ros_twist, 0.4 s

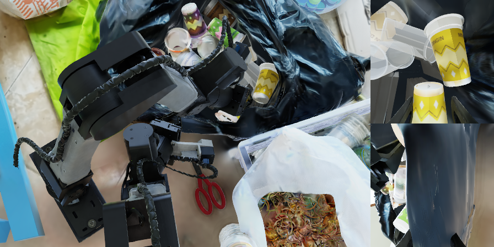R 259 216 101, 68 46 -57, -41 -41 -81, 34. L 413 182 105, 57 -15 -81, 37 -83 42, 48. Camera 147 2 1049, 13 20 -97, 84 -54 0

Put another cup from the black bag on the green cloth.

right_twist: {linear: {x: 0.000, y: 0.000, z: 0.000}, angular: {x: 0.00, y: 0.00, z: 0.00}}
right_gripper: {position: 0.031}
left_twist: {linear: {x: 0.000, y: 0.000, z: 0.001}, angular: {x: 0.00, y: 0.00, z: 0.00}}
left_gripper: {position: 0.040}
